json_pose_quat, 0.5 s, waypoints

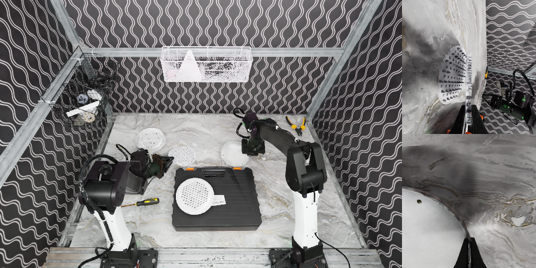R 440 -188 45, 16 -2 -99, -9 -100 0, 4. L 400 187 60, 68 -65 -34, 28 -21 94, 10. Camera -123 48 879, 64 0 -77, 0 -100 0
{"right": {"position": [0.440, -0.188, 0.045], "rotation": [0.005, 0.996, -0.047, 0.078], "gripper": 0.004}, "left": {"position": [0.400, 0.187, 0.060], "rotation": [0.532, 0.746, 0.338, 0.214], "gripper": 0.010}}

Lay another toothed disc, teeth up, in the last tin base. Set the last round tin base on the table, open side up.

{"right": {"position": [0.439, -0.186, 0.043], "rotation": [0.000, 0.996, -0.046, 0.080], "gripper": 0.000}, "left": {"position": [0.404, 0.187, 0.080], "rotation": [0.548, 0.737, 0.321, 0.230], "gripper": 0.004}}
